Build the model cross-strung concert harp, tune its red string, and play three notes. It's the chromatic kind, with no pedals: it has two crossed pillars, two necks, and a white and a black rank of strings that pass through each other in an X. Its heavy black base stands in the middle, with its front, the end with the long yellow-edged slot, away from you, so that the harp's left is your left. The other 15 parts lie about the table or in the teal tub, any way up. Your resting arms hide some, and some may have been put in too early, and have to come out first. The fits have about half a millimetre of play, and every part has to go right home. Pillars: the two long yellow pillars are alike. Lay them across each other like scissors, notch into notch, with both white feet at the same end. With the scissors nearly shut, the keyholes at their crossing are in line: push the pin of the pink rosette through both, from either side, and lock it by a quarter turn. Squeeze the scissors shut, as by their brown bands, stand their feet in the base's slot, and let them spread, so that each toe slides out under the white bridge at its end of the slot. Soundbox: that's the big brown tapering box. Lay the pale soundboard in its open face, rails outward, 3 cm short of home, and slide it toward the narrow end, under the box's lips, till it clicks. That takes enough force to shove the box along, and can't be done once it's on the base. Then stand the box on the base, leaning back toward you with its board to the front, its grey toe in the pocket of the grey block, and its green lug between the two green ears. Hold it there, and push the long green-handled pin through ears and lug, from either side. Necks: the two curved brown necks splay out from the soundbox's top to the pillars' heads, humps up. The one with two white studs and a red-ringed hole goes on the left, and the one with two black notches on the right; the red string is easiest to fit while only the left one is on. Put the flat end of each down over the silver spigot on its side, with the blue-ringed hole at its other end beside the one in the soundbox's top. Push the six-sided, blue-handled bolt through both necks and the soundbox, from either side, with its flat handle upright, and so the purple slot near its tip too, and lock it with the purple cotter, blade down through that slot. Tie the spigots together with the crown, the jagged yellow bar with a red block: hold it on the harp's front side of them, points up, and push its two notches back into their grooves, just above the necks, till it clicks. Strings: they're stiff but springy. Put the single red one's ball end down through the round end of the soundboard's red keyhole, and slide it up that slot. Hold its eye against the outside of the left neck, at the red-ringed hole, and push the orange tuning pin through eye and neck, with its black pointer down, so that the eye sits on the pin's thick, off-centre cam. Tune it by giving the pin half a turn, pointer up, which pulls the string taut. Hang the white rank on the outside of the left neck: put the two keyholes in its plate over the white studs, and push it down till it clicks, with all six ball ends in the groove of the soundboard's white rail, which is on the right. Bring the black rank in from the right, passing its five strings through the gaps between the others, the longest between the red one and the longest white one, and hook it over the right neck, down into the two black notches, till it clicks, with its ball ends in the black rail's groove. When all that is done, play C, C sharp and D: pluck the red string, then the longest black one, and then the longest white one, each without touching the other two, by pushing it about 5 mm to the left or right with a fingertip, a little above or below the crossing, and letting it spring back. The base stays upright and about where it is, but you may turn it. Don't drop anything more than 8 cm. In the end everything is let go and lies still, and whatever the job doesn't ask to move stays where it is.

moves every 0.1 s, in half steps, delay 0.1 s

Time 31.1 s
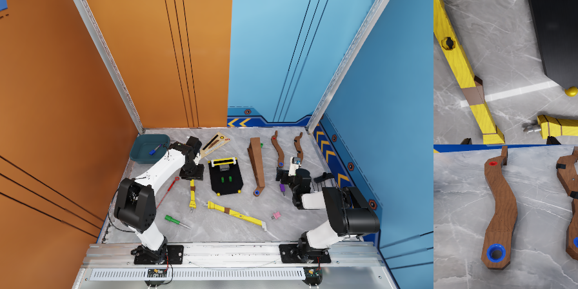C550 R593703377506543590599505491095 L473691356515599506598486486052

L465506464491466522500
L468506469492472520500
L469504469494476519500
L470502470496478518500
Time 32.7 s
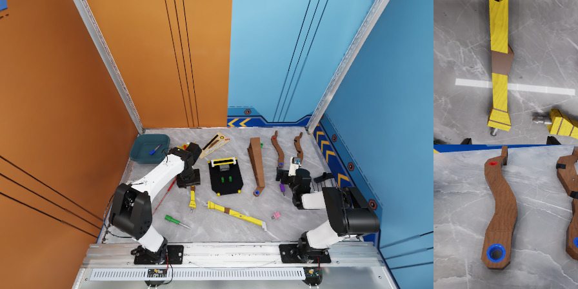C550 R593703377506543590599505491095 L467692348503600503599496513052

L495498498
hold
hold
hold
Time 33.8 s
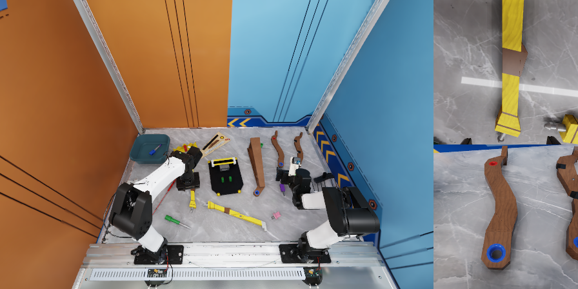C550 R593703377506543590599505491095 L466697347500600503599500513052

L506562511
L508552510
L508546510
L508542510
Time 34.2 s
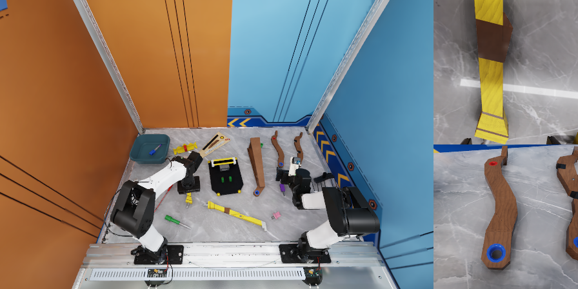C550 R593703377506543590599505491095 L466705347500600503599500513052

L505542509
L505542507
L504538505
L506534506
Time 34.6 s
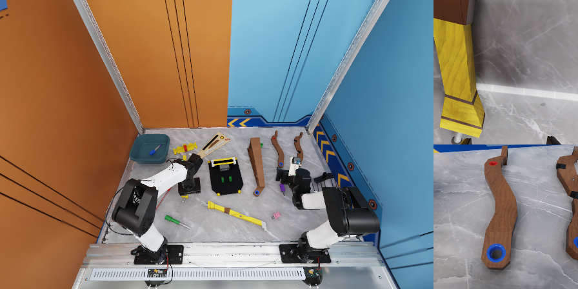C550 R593703377506543590600505491095 L466709347500600504599499513052

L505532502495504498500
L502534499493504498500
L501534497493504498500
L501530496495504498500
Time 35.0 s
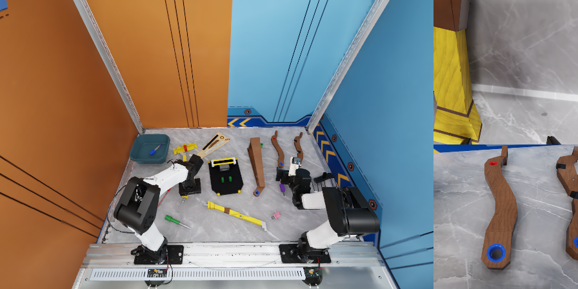C550 R593703377506543590600505491095 L466711347500600503599500512052

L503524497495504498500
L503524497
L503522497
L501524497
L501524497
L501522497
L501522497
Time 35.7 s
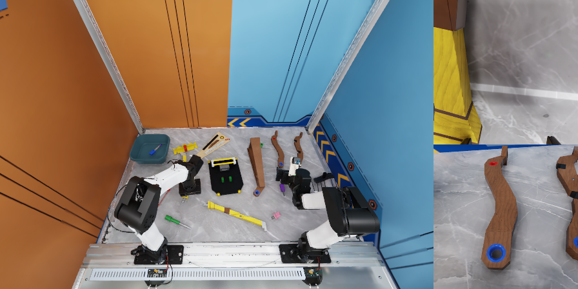C550 R593703377506543590600505491095 L466712347500600503599500511052

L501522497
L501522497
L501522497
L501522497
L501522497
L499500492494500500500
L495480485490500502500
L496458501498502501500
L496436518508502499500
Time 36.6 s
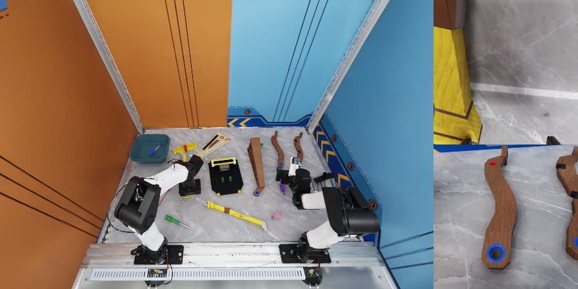C550 R593703377506543590600505491095 L466711347500600502599500511052

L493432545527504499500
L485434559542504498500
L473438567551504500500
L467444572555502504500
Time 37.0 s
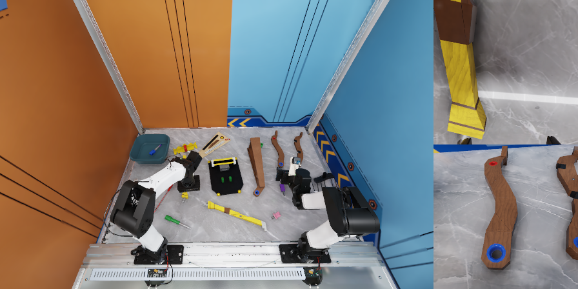C550 R593703377506543590600505491095 L465704351501599511600498509052

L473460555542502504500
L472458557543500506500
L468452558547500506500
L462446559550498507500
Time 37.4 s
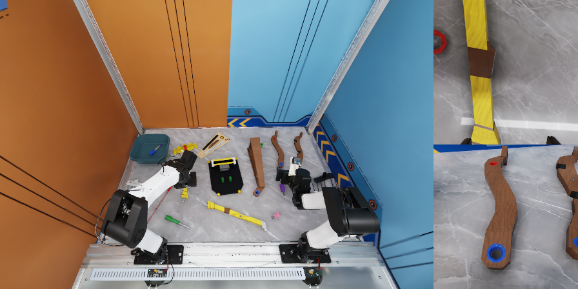C550 R593703377506543590600505491095 L462701356501596527600497507052

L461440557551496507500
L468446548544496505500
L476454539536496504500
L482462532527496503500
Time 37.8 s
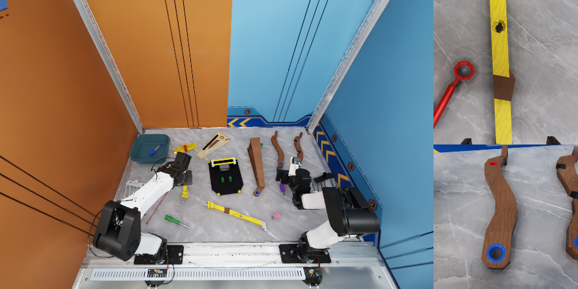C550 R593703377506543590600505491095 L456697361498590543600499508052

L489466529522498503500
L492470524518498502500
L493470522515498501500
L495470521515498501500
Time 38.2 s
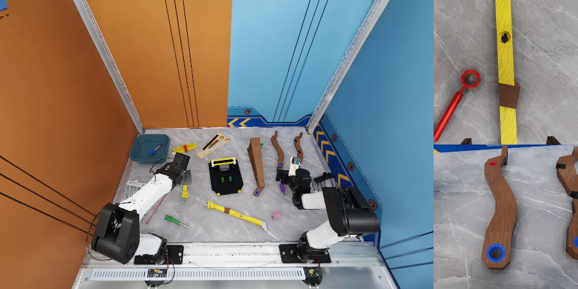C550 R593703377506543590600505491095 L455696362496588548600500508052

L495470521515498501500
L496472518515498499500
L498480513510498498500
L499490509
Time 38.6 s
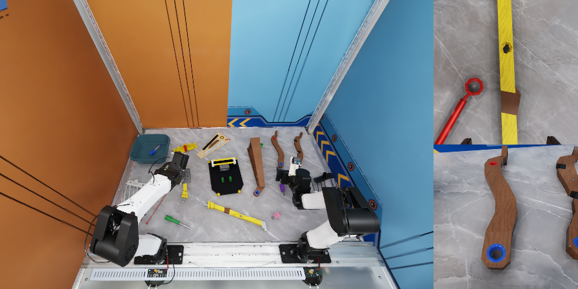C550 R593703377506543590600505491095 L454693363496585552600500508052

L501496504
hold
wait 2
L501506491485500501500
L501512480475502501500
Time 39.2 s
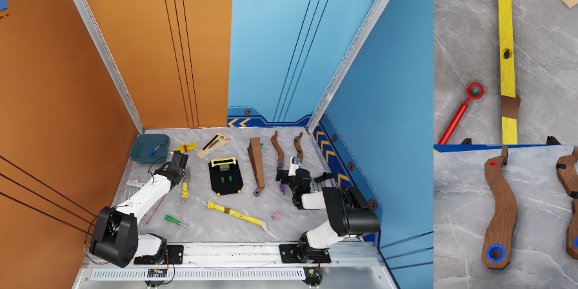C550 R593703377506543590600505491095 L454692364496584554600499509052

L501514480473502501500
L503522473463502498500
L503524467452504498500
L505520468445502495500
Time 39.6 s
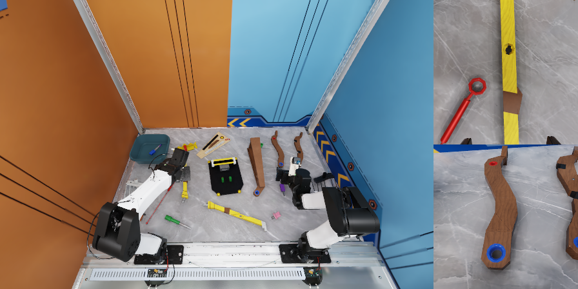C550 R593703377506543590600505491095 L454691364495587548600501509052

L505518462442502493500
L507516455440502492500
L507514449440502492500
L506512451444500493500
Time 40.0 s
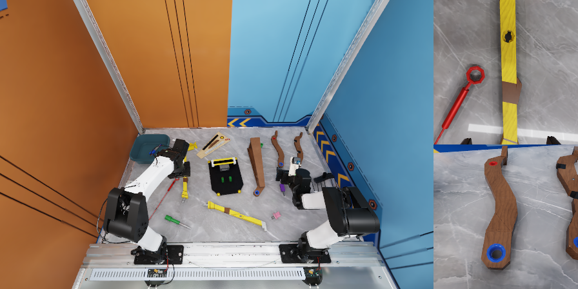C550 R593703377506543590600505491095 L454691365497596528600500510052

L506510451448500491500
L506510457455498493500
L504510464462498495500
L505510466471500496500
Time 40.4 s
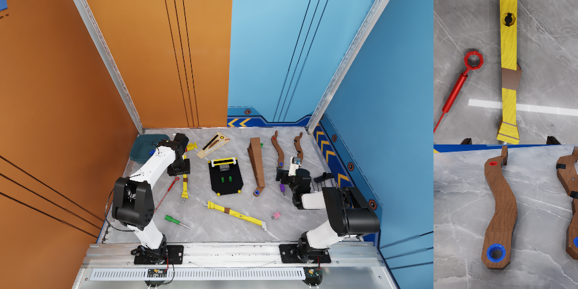C550 R593703377506543590600505491095 L454691365499599514599500511052

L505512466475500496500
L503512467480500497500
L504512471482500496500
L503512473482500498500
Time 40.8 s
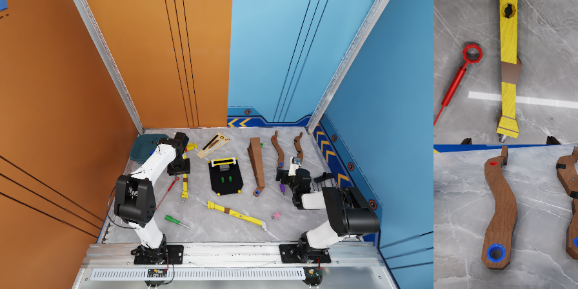C550 R593703377506543590600505491095 L454691364499600508599500511052

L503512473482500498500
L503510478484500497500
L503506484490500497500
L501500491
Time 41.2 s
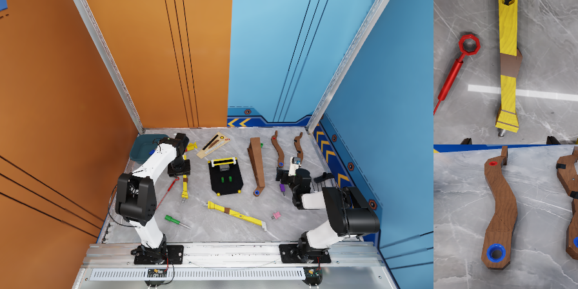C550 R593703377506543590600505491095 L455692362500600502599499511052

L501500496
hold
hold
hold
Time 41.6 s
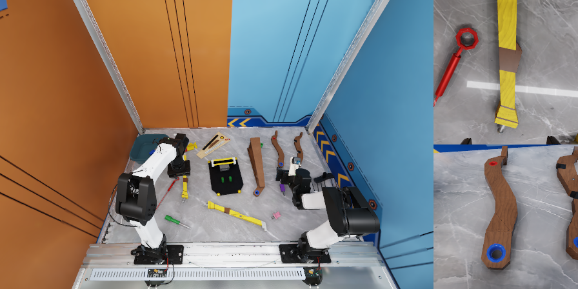C550 R593703377506543590600505491095 L455692361501600501599499511052

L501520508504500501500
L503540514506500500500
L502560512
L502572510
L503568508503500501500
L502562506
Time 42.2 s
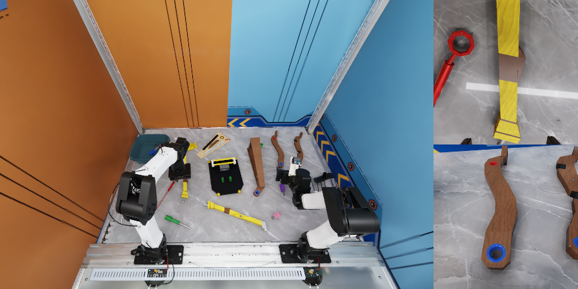C550 R593703377506543590600505491095 L455700360501600501599499511052

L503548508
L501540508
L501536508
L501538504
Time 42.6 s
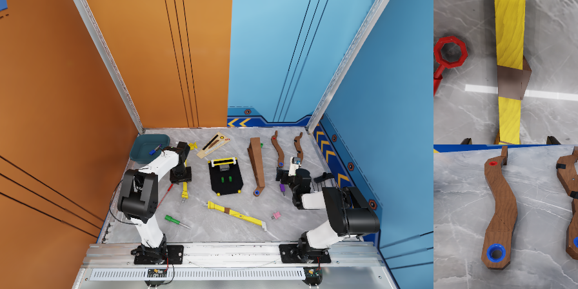C550 R593703377506543590600505491095 L455706361501600501599498511052

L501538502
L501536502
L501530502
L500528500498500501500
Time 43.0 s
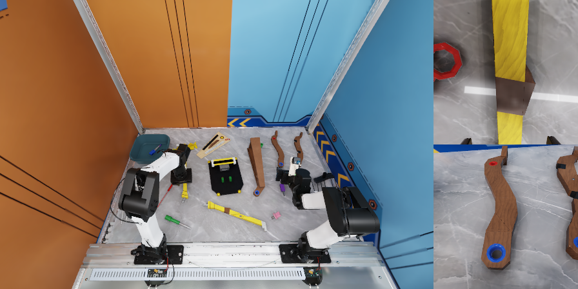C550 R593703377506543590600505491095 L455710361502600502599498511052

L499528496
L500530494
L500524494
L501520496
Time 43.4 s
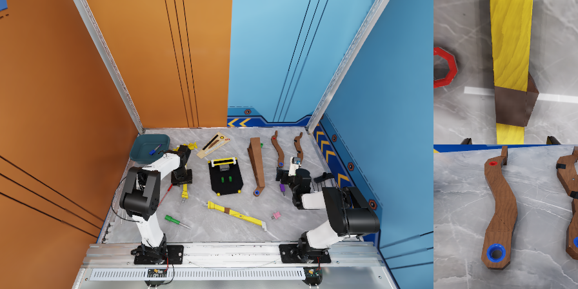C550 R593703377506543590600505491095 L455712361501600501599498511052

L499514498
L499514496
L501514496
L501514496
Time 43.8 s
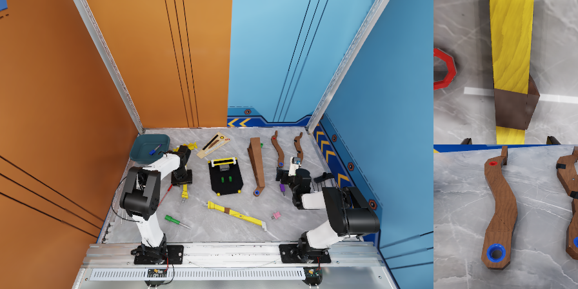C550 R593703377506543590600505491095 L455713361501600501599498511052

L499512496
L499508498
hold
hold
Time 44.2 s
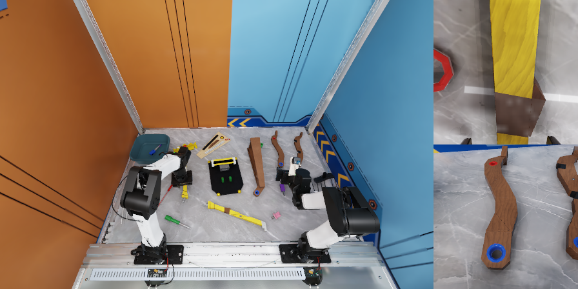C550 R593703377506543590600505491095 L455714360501600501599499511052

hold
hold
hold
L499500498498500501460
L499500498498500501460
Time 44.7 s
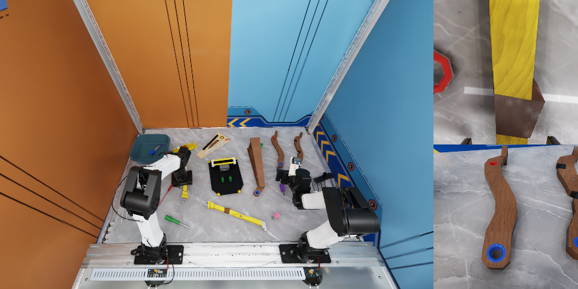C550 R593703377506543590600505491095 L455714360501600501599499511052

L499500498498500501466
L500498500501500502483
L500498500501500502483
L500498500500500500483
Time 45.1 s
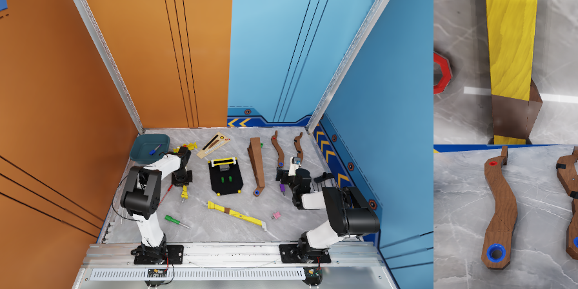C550 R593703377506543590600505491095 L455715360502600501599498511018

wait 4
L500478494496500501490
L497456486492500503490
L503436486494504502490
L508424493498508501490
L523416494502516499490
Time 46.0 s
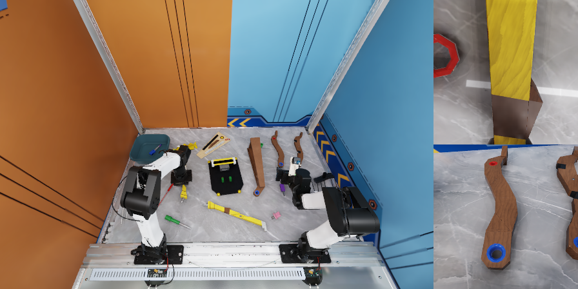C550 R593703377506543590600505491095 L455711359500600496599500511018

L536410489504524499490
L556400479506536498490
L567394473508544497490
L576398468509548497490
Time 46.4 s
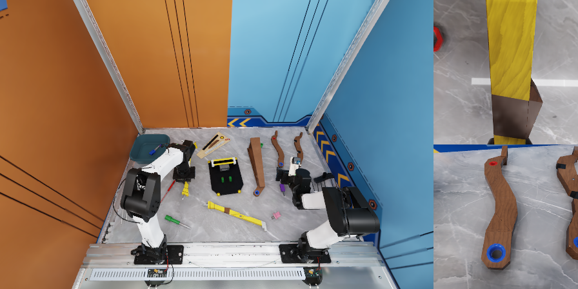C550 R593703377506543590600505491095 L461701358500600495600500499018

L578406467511548496490
L576426464511548496490
L576442464512550493490
L575458460512550493490
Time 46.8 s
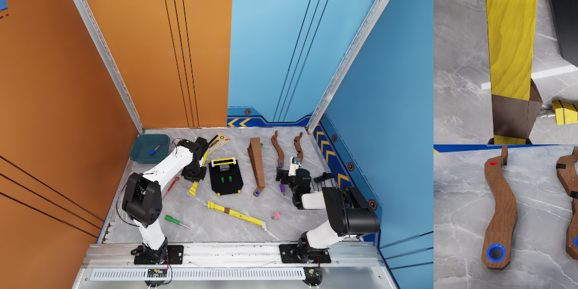C550 R593703377506543590600505491095 L475690353500600498596499474018

L575464460514550493490
L577466459516550490490
L576466457516550490490
L573468454515548488490
